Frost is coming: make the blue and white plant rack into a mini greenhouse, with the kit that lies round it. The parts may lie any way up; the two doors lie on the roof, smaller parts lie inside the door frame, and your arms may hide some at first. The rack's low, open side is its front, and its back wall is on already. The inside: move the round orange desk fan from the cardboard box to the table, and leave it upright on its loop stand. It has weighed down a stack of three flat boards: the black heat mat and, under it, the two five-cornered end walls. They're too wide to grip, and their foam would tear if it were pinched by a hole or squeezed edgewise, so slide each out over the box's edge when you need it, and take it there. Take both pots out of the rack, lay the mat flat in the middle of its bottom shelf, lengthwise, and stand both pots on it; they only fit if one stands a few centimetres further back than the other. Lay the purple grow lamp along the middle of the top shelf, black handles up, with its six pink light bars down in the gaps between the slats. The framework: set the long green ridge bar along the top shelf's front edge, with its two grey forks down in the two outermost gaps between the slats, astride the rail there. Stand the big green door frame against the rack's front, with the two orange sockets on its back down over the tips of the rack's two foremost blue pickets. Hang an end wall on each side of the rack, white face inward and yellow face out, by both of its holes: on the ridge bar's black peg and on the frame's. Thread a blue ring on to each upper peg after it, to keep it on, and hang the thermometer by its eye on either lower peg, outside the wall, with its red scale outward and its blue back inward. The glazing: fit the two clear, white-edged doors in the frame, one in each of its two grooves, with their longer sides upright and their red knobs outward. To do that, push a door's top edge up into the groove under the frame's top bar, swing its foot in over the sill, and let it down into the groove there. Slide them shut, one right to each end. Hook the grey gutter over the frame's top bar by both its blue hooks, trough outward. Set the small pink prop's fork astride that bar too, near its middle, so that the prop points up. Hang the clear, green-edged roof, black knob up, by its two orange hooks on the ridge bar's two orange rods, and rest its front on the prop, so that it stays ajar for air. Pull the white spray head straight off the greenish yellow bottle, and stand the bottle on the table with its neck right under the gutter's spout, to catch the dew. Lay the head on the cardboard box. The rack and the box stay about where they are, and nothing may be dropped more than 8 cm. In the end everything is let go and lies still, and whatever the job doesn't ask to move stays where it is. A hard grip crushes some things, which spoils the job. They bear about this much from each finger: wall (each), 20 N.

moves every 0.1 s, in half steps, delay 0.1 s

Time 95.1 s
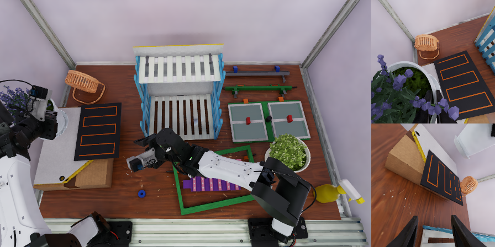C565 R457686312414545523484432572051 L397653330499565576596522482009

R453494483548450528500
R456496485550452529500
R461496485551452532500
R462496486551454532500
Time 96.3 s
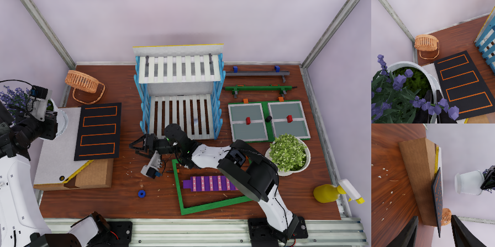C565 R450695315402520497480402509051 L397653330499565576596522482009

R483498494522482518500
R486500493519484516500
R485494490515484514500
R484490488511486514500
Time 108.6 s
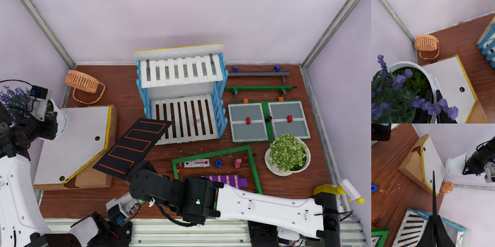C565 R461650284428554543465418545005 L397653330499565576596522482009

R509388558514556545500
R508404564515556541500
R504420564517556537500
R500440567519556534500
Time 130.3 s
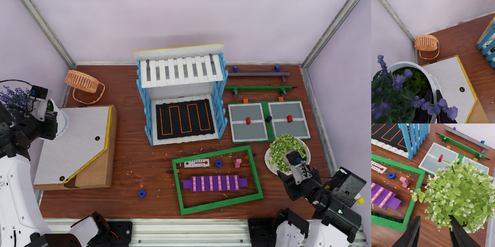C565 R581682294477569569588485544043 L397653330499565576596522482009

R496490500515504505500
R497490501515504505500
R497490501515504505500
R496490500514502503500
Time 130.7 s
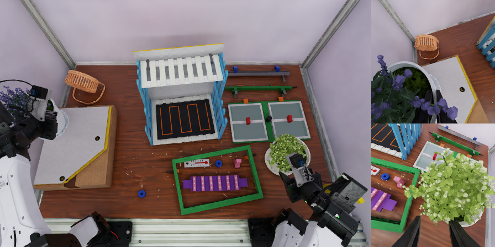C565 R583683294483568572591484537043 L397653330499565576596522482009

R490486502514498503500
R485484504514494503500
R484484505512492504500
R482484505512492504500
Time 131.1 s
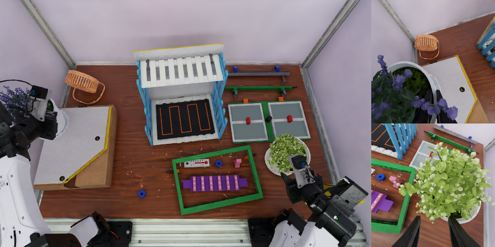C565 R585684293485567573593483534043 L397653330499565576596522482009

R484484505511492505500
R484482505511494505500
R485484504509494504500
R487488503507496504500
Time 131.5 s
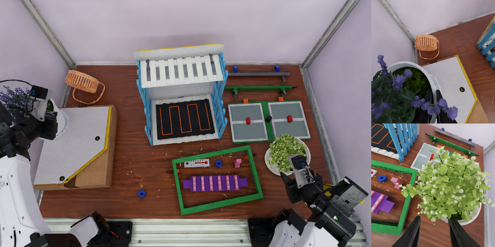C565 R584683294484565574592483535043 L397653330499565576596522482009

R492492503505496503500
R496496500
hold
hold
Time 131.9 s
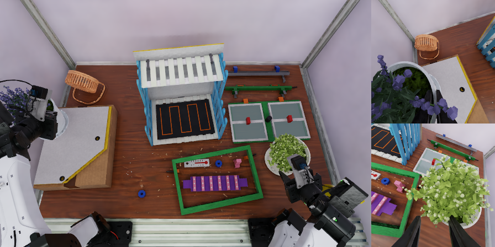C565 R583682294482562576592483536043 L397653330499565576596522482009

hold
hold
hold
R515504528504514497500
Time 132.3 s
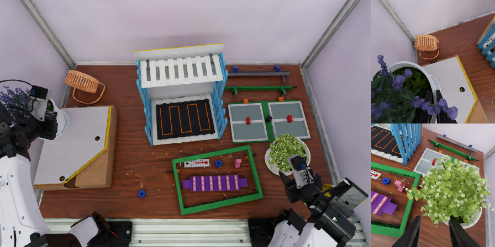C565 R582682294481562576591483537043 L397653330499565576596522482009

R529508554509524495500
R540510564510532494500
R539516562509530495500
R529514554509524495500
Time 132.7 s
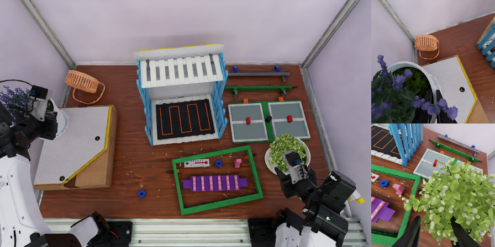C565 R581685298480562576591483538043 L397653330499565576596522482009

R514518545507514495500
R512512535504510496500
R512510526504508496500
R510510521502506496500
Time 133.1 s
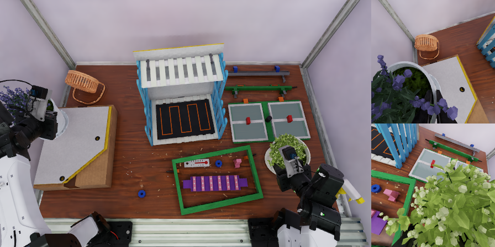C565 R581688303483561577592483534043 L397653330499565576596522482009

R505516518
R502516514499502497500
R503514513
R505512513502502496500
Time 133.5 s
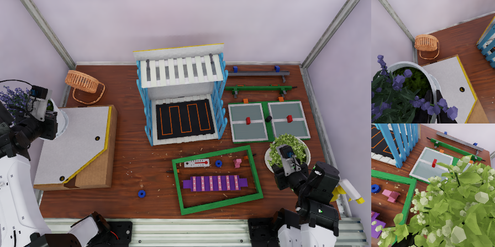C565 R579691305481562576592484536043 L397653330499565576596522482009

R502514514502502496500
R505512513499502497500
R505506512
R510502512504506497500
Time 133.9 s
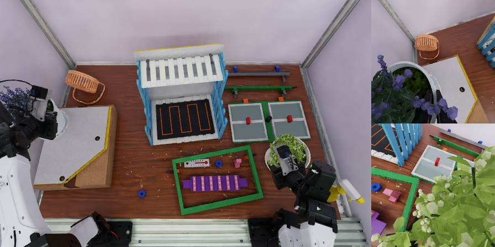C565 R578693305479564574591485538043 L397653330499565576596522482009

R510496512504506496500
R511496510504506496500
R511498510504506496500
R510498507504506496500
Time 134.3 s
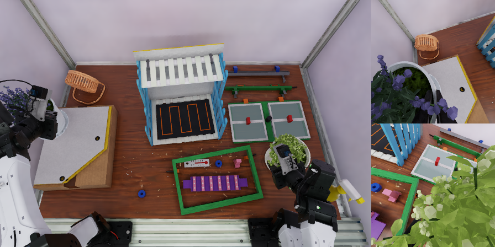C565 R578693305480564574591485538043 L397653330499565576596522482009

R506500505
R504500502
hold
hold
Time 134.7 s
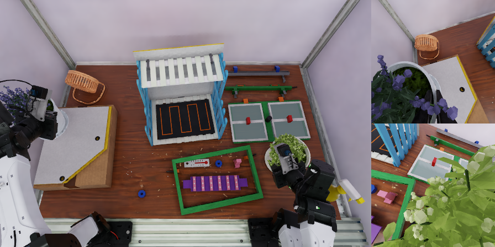C565 R579693306482563576592483536043 L397653330499565576596522482009

hold
R500500500500498500460
R500500500500498500460
R498500499500498500478
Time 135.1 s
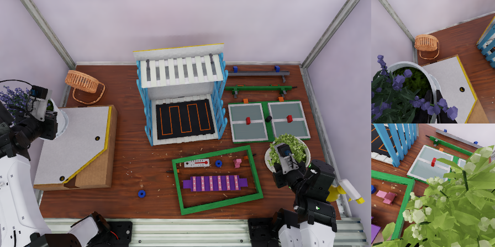C565 R579693306483563576592482535014 L397653330499565576596522482009

R496502498499498502495
R496502498499498502495
R498502499499498502495
hold
hold
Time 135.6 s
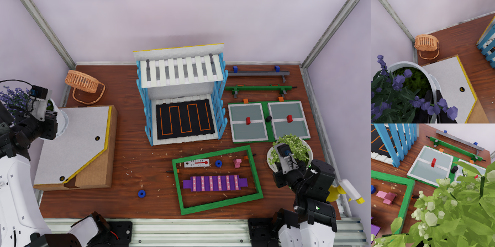C565 R579693306483562576592482536006 L397653330499565576596522482009

R496502498
R496502498
R496502498
R496502498
hold
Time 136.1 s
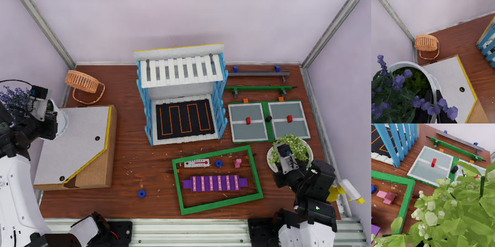C565 R579693306482562576592482536006 L397653330499565576596522482009

hold
hold
R494472486489500504495
R489442472481500506495
R493396479486502506495
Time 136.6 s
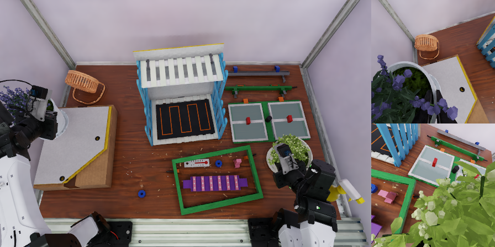C565 R579692305481565574591485537006 L397653330499565576596522482009

R500354496500502500495
R505352512514502494495
R510364521521502490495
R510384521522502491495
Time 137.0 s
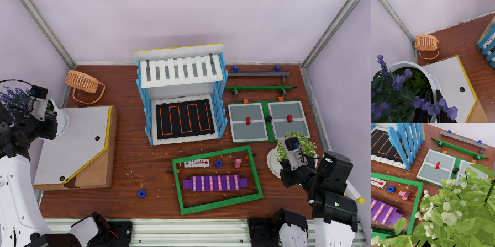C565 R578676303478569569592491538006 L397653330499565576596522482009

R512390521521502490495
R513408520521502490495
R509426518522502491495
R509446513521502490495
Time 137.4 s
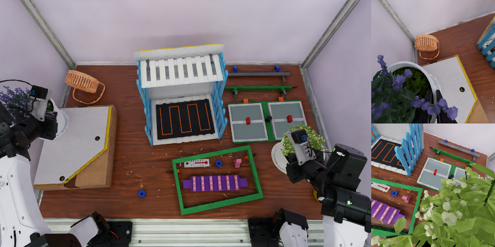C565 R578667305478568570592490538006 L397653330499565576596522482009

R508454511521502490495
R509452513521502490495
R510450516521502490495
R510454516521502490495
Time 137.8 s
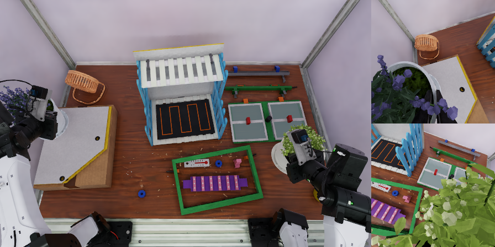C565 R578667304478569569592491538006 L397653330499565576596522482009

R511460514518502491495
R510476512512502493495
R507490508506502496495
R506498505
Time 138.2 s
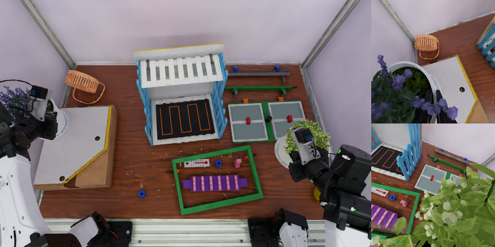C565 R578661305480563575592485537006 L397653330499565576596522482009

R505502503
R504504502
R502504501
R500504500
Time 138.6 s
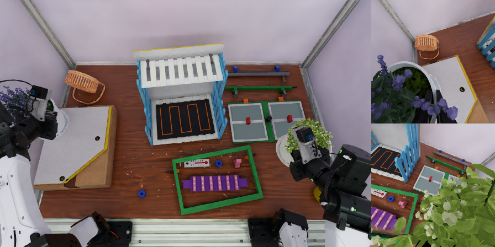C565 R579660306481562576592483536006 L397653330499565576596522482009

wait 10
R469500496498494499495
R439498492496488498495
R438496490498488499495
R443492494502490501495
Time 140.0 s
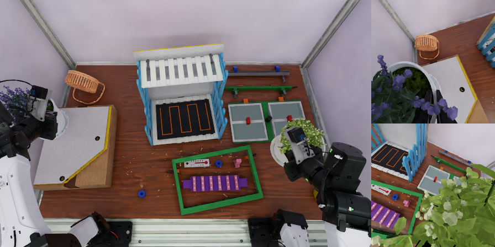C565 R572661305475564572588483545005 L397653330499565576596522482009

R448486497505490498495
R450484502507488499495
R440484499506484501495
R438484503506486501495
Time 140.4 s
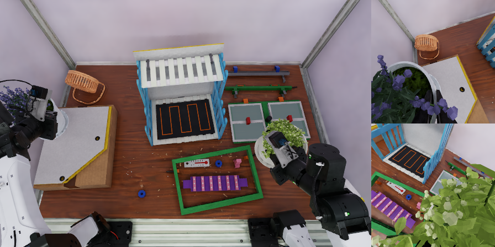C565 R561660303466564569581482556005 L397653330499565576596522482009

R438486503506486501495
R433482500507486504495
R433478500509490504495
R433478500510490503495
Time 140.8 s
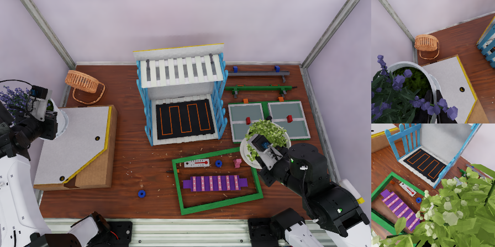C565 R549660301456564563571482568005 L397653330499565576596522482009

R428476498509490504495
R428474500509494504495
R428470500510494507495
R426464501511496510495
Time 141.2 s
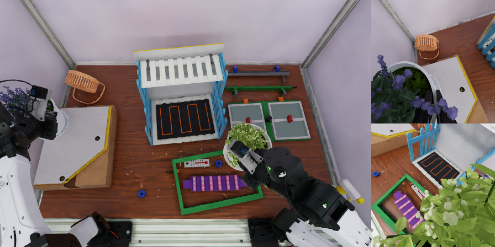C565 R535662298449565556561482577005 L397653330499565576596522482009

R424462505511498510495
R424458505511498510495
R420462512510498507495
R420466517510500507495
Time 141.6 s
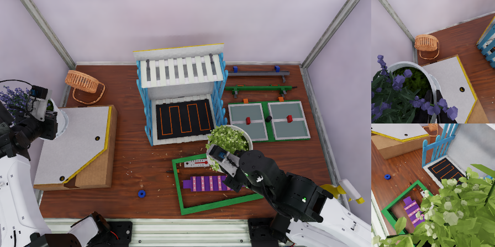C565 R522662295444565551554481582005 L397653330499565576596522482009

R424470518508500506495
R446470518508504506495
R462472528508508506495
R472474533507510504495
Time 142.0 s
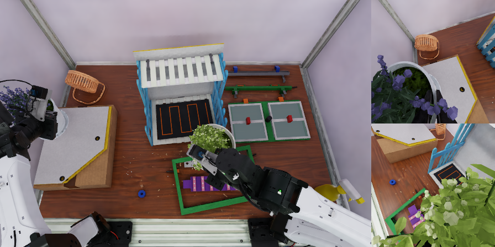C565 R511662296443566548549481585005 L397653330499565576596522482009

R473478536505510503495
R475480532505510503495
R481480529505510503495
R485478526505510503495
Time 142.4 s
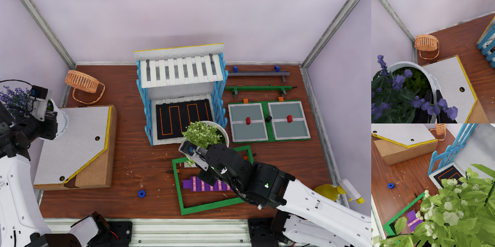C565 R506663299444567548549481585005 L397653330499565576596522482009

R487478527505510503495
R489478528505510503495
R491480527505510503495
R492480525505510503495
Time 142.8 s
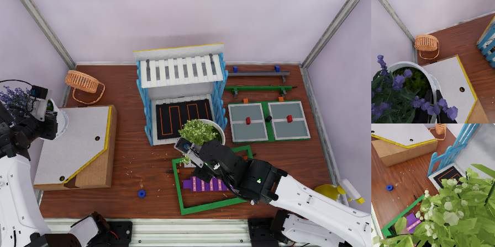C565 R503664301445568548550481585005 L397653330499565576596522482009

R495478520505508503495
R498476517506508505495
R500476513506508505495
R501476512506508505495
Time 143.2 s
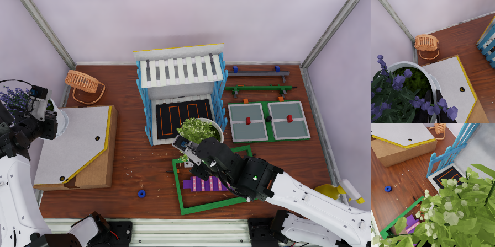C565 R502664302445568548550481584005 L397653330499565576596522482009

R503478513505508503495
R503478513505508503495
R502480510505506503495
R503488508504506502495
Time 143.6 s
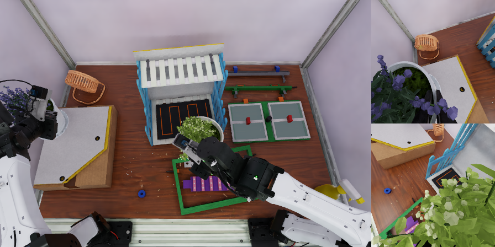C565 R502663303445567549551480584005 L397653330499565576596522482009

R503496504
hold
hold
hold
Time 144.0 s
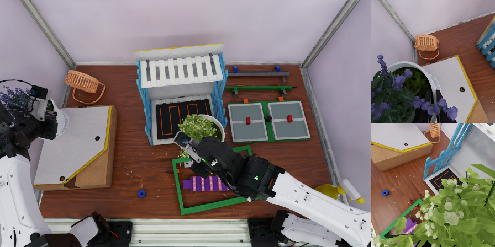C565 R502661304446566552554479582005 L397653330499565576596522482009

hold
R488500525503492504495
R474500552505486507495
R469500554507484508495
R469512558507488508495
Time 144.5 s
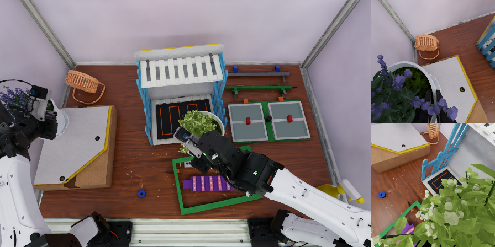C565 R502662310446565553554479581005 L397653330499565576596522482009

R472518557507490508495
R474516543505492507495
R483538539504494504495
R488550525503494504495
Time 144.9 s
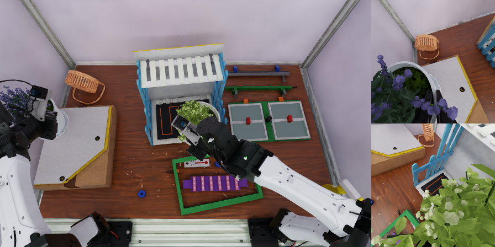C565 R500664319445563555555478581005 L397653330499565576596522482009

R491556518501494503495
R497566510496494498495
R499562502496494496495
R499554497495494497495
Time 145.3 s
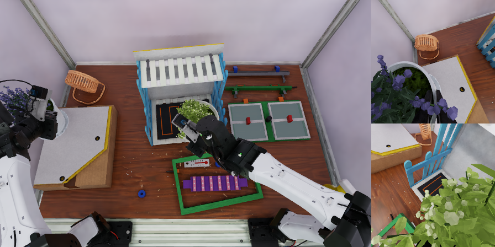C565 R500670323445562556556478580005 L397653330499565576596522482009

R500548496495494497495
R500546496495494497495
R501546494495494497495
R502546492496492496495
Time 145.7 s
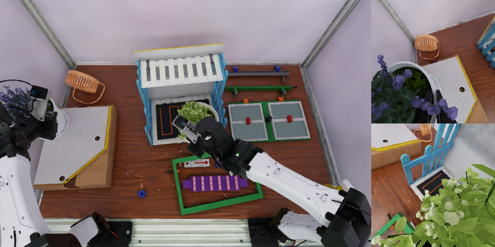C565 R500674323446563555556478580005 L397653330499565576596522482009

R504546493496492496495
R504546493494492495495
R502542492495494497495
R501536489495494497495
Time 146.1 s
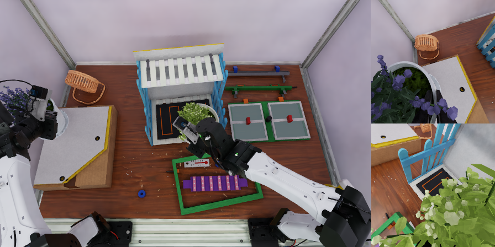C565 R500677324446564555556478580005 L397653330499565576596522482009

R501532489495494497495
R501528489495494497495
R501528489495494497495
R499528488495494497495
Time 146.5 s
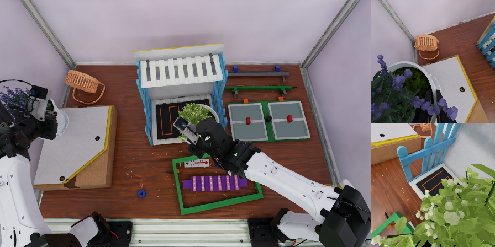C565 R500678324447564555556478580005 L397653330499565576596522482009

R500526491496494498495
R501520494496494498495
R499508497
hold
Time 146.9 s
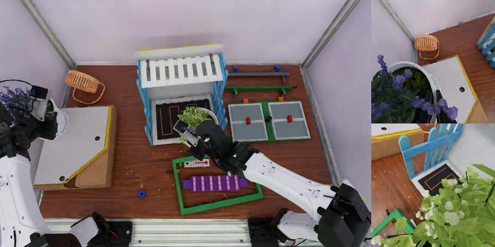C565 R501682322446566552554480582005 L397653330499565576596522482009

R497496501
R500496500
hold
hold
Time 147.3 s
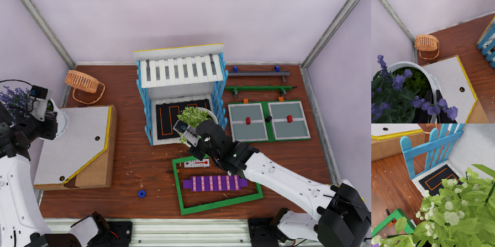C565 R500682322445566551553480582005 L397653330499565576596522482009

hold
R496498522502498501495
R489498546502494501495
R489500568
R485492580
R484480577506496505495
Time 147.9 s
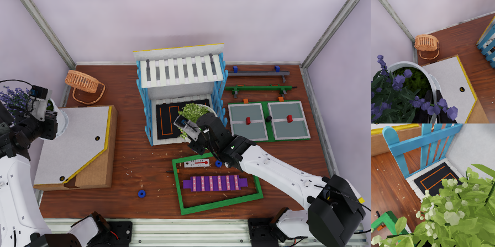C565 R501685329447568550552480583005 L397653330499565576596522482009

R483478574506498505495
R485484566504498504495
R488490561
R490492557
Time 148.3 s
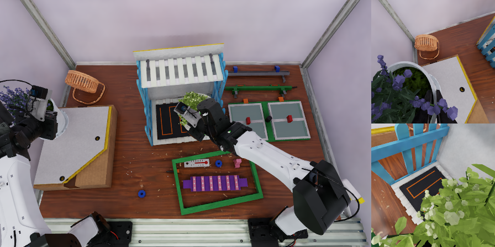C565 R501685341447567552553479582005 L397653330499565576596522482009

R490490553
R489490539
R490492533
R491492527
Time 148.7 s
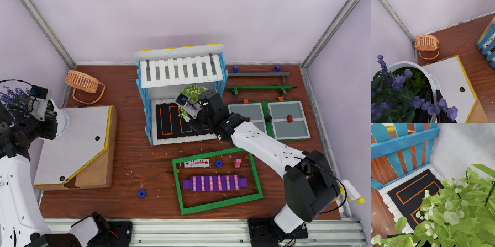C565 R501686349447566552554479582005 L397653330499565576596522482009

R493494528501498503495
R494494526
R496500518
R495504515
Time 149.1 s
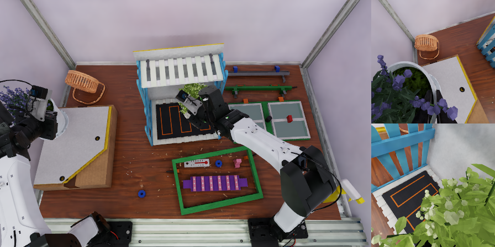C565 R501686352446566553553478582005 L397653330499565576596522482009

R495510511499500502495
R496512509
R495512506
R498512504
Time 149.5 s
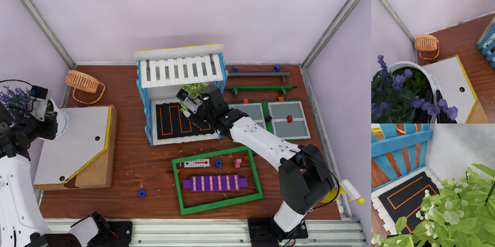C565 R501686354446565554553477581005 L397653330499565576596522482009

R497512501
R497512501
R497512501
R498512499
R498512499
